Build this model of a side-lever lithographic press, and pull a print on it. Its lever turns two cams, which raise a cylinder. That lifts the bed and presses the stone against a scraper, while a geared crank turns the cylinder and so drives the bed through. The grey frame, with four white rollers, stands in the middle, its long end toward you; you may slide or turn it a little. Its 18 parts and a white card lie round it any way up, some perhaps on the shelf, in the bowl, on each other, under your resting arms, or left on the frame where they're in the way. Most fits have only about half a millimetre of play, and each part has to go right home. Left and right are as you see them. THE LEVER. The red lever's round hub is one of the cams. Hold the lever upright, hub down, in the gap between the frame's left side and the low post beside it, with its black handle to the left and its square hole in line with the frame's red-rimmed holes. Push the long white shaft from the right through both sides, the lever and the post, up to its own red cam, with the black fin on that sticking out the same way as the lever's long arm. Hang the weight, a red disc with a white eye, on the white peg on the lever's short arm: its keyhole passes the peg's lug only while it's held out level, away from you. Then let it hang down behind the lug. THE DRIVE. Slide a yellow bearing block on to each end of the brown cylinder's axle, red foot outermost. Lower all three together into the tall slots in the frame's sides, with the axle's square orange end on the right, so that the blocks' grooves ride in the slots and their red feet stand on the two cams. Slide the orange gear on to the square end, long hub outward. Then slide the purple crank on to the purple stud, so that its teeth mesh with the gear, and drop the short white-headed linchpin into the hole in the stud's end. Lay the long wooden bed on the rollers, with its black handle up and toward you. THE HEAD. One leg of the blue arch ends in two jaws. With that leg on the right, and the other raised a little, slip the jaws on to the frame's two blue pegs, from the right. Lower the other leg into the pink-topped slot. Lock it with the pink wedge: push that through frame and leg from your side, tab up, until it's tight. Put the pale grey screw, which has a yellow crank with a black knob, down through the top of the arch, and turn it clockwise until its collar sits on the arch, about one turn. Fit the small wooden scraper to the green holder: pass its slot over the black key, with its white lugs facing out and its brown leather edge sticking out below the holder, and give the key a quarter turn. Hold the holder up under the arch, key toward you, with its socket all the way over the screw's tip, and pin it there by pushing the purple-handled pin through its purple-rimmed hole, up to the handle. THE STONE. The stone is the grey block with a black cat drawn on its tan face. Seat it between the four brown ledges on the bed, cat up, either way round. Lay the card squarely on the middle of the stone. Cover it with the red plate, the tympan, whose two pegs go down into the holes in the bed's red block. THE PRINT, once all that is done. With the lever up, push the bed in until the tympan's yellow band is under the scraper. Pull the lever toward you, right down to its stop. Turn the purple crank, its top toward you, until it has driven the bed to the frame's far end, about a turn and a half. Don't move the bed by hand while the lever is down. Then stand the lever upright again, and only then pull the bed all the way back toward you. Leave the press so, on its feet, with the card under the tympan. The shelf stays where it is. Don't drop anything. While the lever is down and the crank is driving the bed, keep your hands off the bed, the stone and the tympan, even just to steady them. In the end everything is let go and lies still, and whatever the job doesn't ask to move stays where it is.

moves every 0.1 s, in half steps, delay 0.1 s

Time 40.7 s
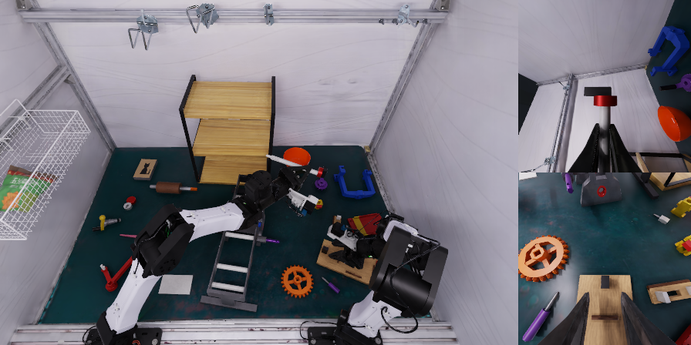C549 R554707353434571526539502592044 L537662393583495556490597523014

R497498497499502502500 L527568448507510513490
R499480513501502504500 L515536468506506507490
R500460525506500507500 L508514480507504503490
R502436545511500510500 L503506487506502501490
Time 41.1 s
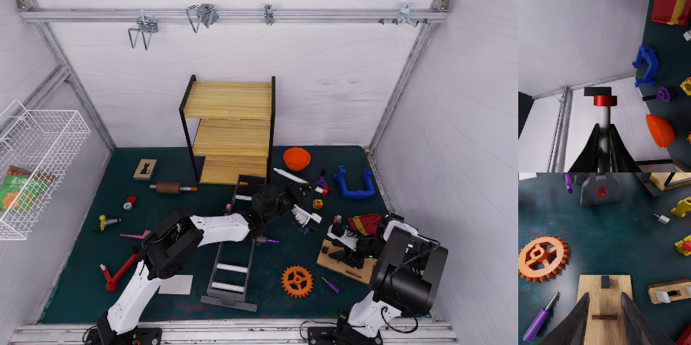C549 R554706354434570527540502592044 L540670388585500553485596525014

R503420557513500513500 L501504487
R502408559514500515485 L501506487
R497404556512500518485 L501508487
R493392557515498519492 L501506487
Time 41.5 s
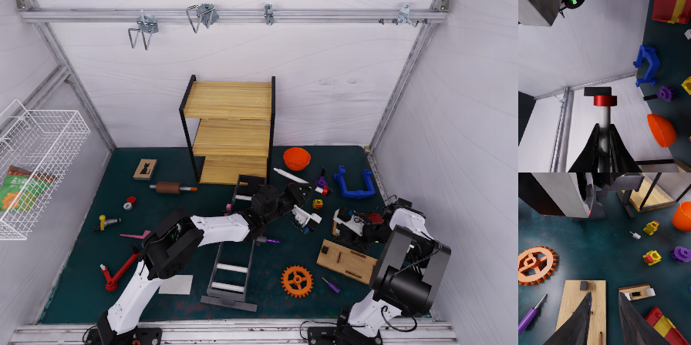C549 R558690366433565536540491591030 L540670388585499553485595526014

R489382558515498521500 L504504491
R488382554517498519500 L503500493
R486390546514498517500
R487414534511498514500
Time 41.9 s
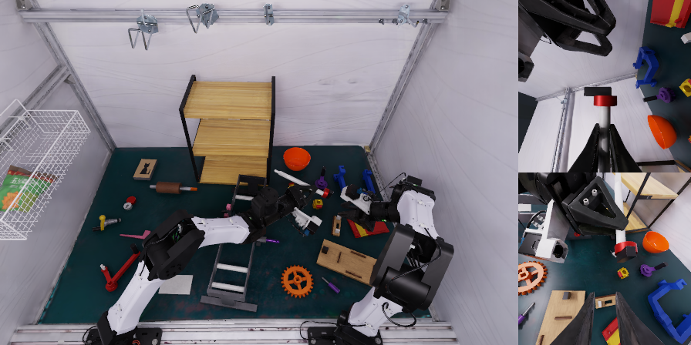C549 R558674375430558542539482590030 L541670387585498552485595527014

R490432529509498512500
R484468520502498510500
R477492516500498508500
R478504509497498507500
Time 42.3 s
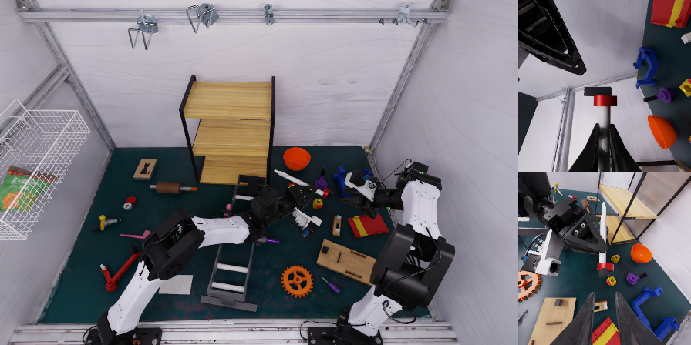C549 R558666378429555544539479590030 L541670387585498552485595527014

R486504510
R491502506
R493502506
R493502506
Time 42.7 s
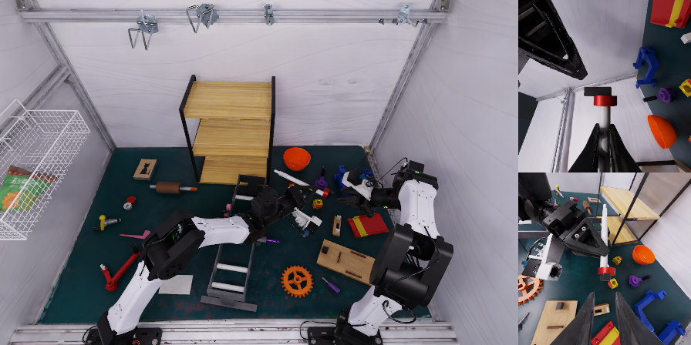C549 R556666378428554544539480590030 L541670387585498552485595527014

R493502506
R493502504
R495502503
R499504502
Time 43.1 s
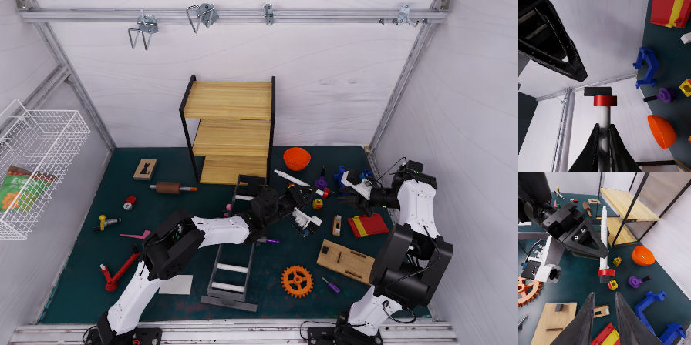C549 R556666379427553544539480590030 L541670386585498552485595527014

R500502502
hold
hold
hold
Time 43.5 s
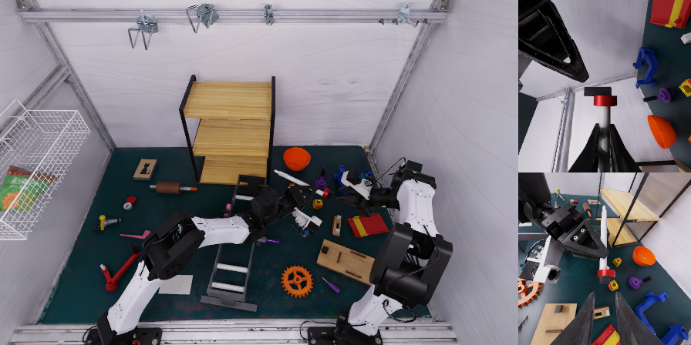C549 R556667379427553543539481590030 L541670386585498552485595527014

hold
R494506499484498504500
R490512500469498509500
R486514511471498509500
R485514516479498505500
R478512511488498501500
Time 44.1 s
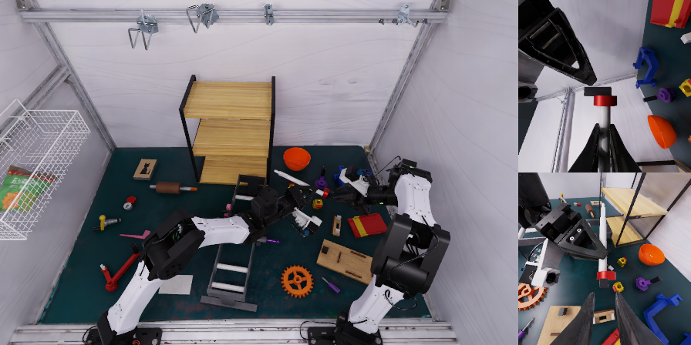C549 R553670381423553536538493592030 L541670386585498552485595527014

R475512508493498497500
R485506506
R497506503
R504502501
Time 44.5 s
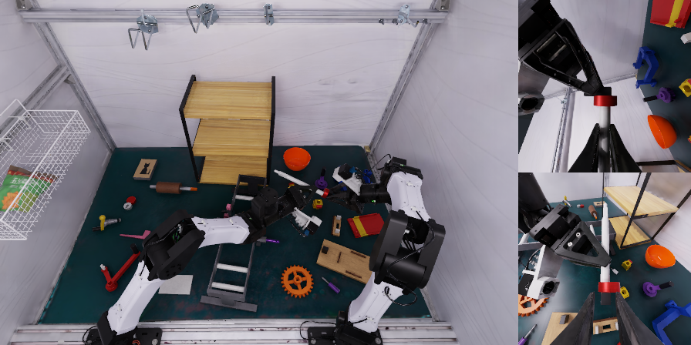C549 R550671383422553533537496593030 L541670387585498552485595527014

R504502499
R504502499
R503502497
R503502497
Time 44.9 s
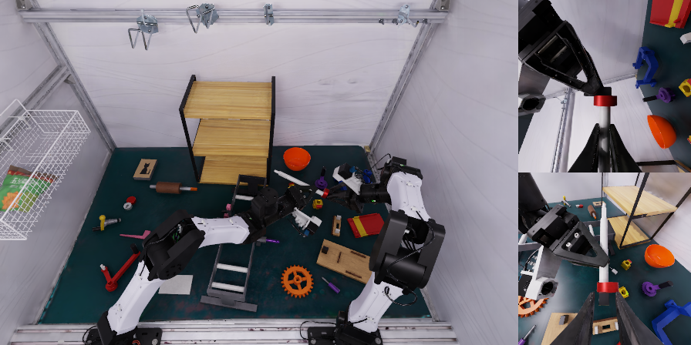C549 R550671383422553534538496593030 L541670387585498552485595527014

R503502497
hold
hold
hold
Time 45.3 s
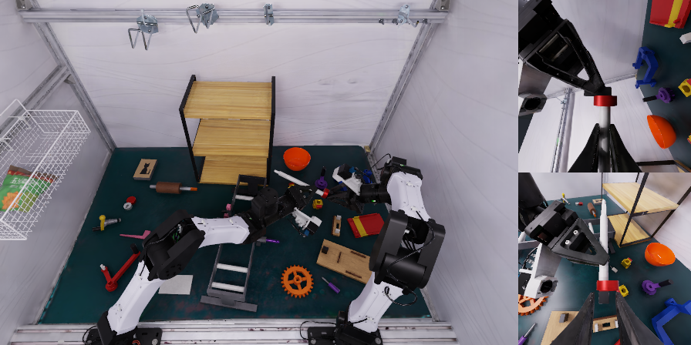C549 R551672383424555533538496593030 L541670387585499552485595527014

R500496498
R498496499
R498494499
R500494500
hold
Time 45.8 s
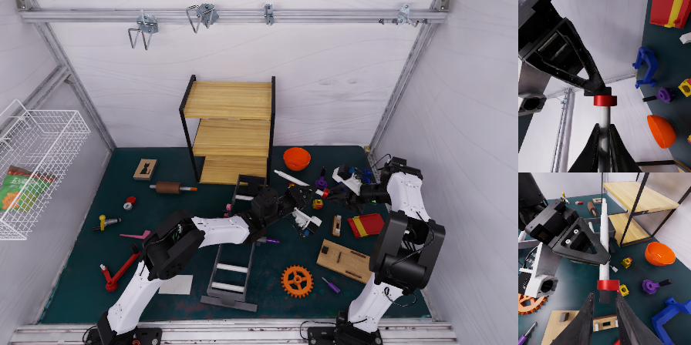C549 R550672382424555534538496593030 L541670387585499552485595527014

hold
hold
R500498500500500500470
R500498500500500500470
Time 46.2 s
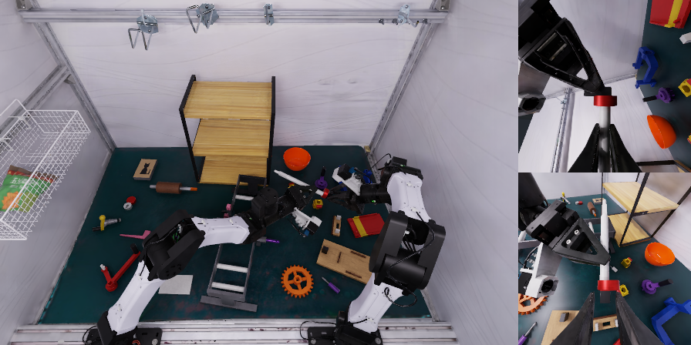C549 R550672382424555533538496593012 L541670387585499552485595527014

R500498502500500500489
R500498502500500500489
R500498502500500500489
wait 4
L500498500500500500514
L500500500500500500513
L500500500500500500511
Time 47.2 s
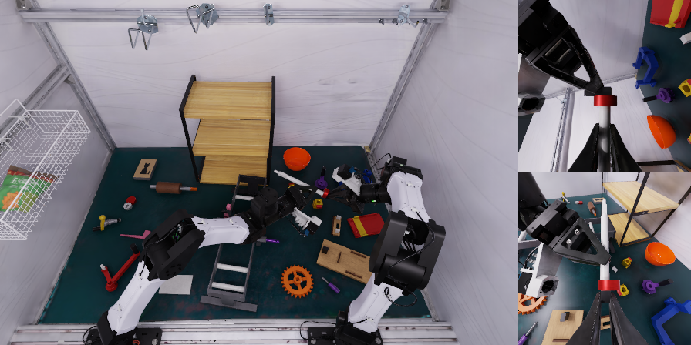C549 R551672382424556533538496593012 L541670387585498552485595527025

hold
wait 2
L479496491
L458490479503500497500
L445498476500498498500
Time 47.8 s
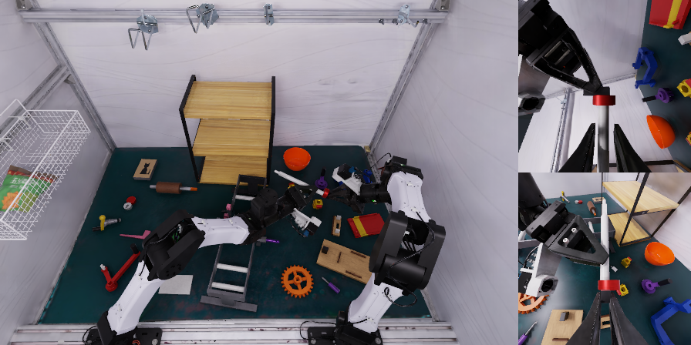C549 R551672382424556533538496593012 L539672385586499552485595527025

L444494480496496499500
L436494474481486505508
L427496462465476510508
L397494438446464517505
